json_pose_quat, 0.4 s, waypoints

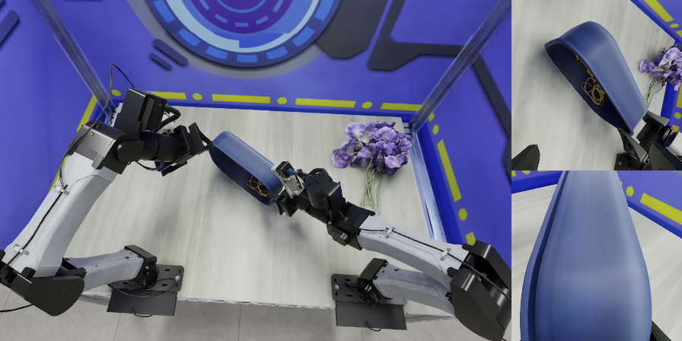R 236 -39 166, 59 69 -41, 78 -63 7, 68. L 245 158 293, 43 -46 -78, 20 -79 57, 86. Camera -130 -8 873, 50 3 -87, 5 -100 0
{"right": {"position": [0.236, -0.039, 0.166], "rotation": [0.208, -0.749, -0.379, -0.502], "gripper": 0.068}, "left": {"position": [0.245, 0.158, 0.293], "rotation": [0.277, 0.929, 0.162, 0.183], "gripper": 0.086}}

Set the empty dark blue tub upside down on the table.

{"right": {"position": [0.235, -0.038, 0.162], "rotation": [0.132, -0.693, -0.480, -0.521], "gripper": 0.050}, "left": {"position": [0.252, 0.215, 0.311], "rotation": [0.170, 0.957, 0.098, 0.216], "gripper": 0.092}}
